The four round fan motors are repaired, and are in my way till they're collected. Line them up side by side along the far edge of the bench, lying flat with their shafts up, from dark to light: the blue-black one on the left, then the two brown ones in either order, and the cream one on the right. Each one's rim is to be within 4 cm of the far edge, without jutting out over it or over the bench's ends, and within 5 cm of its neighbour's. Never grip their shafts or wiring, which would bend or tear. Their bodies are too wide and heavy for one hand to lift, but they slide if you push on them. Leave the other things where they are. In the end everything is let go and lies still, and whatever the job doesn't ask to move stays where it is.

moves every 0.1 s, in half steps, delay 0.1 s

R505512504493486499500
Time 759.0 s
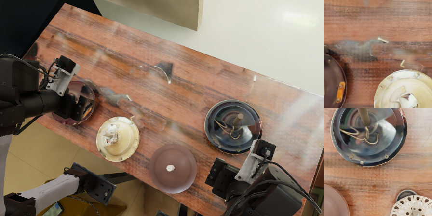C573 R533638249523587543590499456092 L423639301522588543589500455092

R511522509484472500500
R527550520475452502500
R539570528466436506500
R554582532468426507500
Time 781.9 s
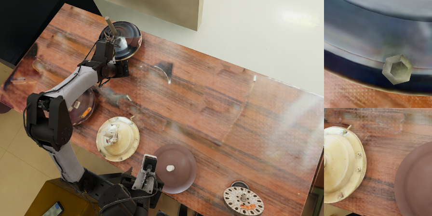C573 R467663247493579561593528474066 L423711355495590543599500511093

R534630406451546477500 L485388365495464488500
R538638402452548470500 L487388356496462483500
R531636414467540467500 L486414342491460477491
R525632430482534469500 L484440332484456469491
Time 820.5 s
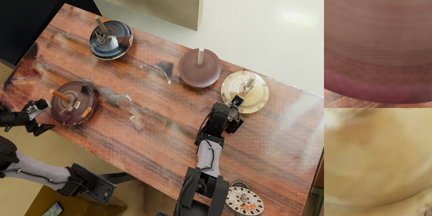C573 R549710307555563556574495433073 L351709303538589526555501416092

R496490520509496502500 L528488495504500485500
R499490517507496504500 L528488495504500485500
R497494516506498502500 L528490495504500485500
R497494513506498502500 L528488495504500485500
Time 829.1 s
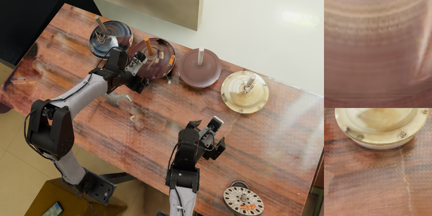C573 R524685283552560560576499435091 L452708345532588537579497439093

R503494500 L500500516506496502500
R503496500 L500500516504496501500
R504496498 L500500516
R503496500 L500498516504498501500
R503496500 L500500516504498501500
R503494500 L500500516504496501500
R503496500 L500500516506496502500
R503496500 L499500517506496502500
R503494500 L490490487500504500500
R503496500 L485480456493510499500
R503496500 L465460426490510499500
R503494500 L453436406490512497500
R503496500 L443416403494510495500
R503496500 L439414402495508496500
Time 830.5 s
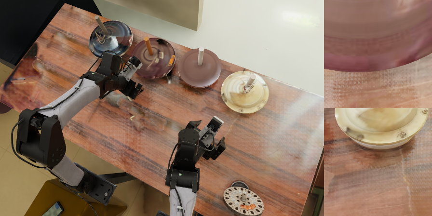C573 R524685283552560560576499435091 L446703335532589533578495437093

R503494500 L445430410497506497500
R503496500 L453446416497506497500
R501496498 L464464431498504499500
R503496500 L469472440
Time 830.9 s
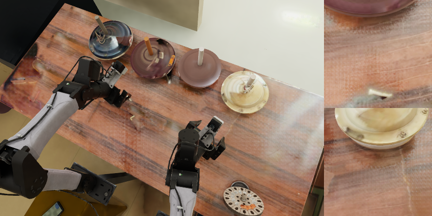C573 R524685283552560560576499435091 L437689324533587535578496437093

R503496500 L479478456500504497500
R503494500 L484482469500502497500
R501494498 L489494485500500500500
R503494500 L492502501499496504500
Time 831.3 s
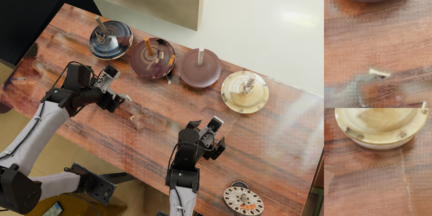C573 R524685283552560560576499435091 L433685319533587537578496438093

R503496500 L493506502
R503496500 L493504502
R503496500 L494504500
R503496500 L494504500
R503496500 L494504500
R503496500 L494504500
R503496500 L494504500
R503496500 L496504502
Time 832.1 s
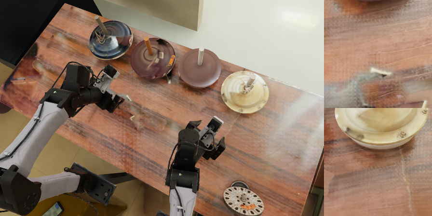C573 R524685283552560560576499435091 L432685319532587537579497438093

R501496498 L497502503
R501496498
R503496500
R503496500
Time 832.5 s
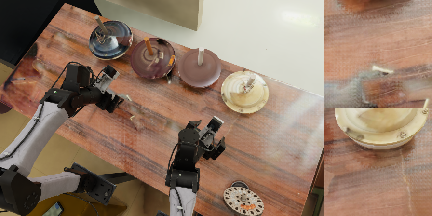C573 R524685283552560560576499435091 L432685319531587537579498439093

R503496500
hold
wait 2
L502496501
hold
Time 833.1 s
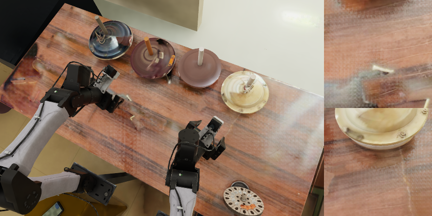C573 R524685283552560560576499435091 L432686319531588537579498439093

hold
hold
hold
hold
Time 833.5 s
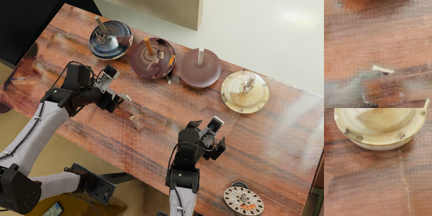C573 R524685283553560560576499435091 L432685319531588537579498439093

hold
hold
hold
hold
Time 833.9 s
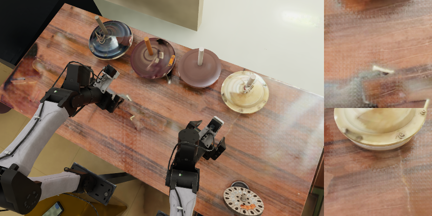C573 R524685283553560560576499435091 L432685319531588537579497439093

hold
hold
hold
hold
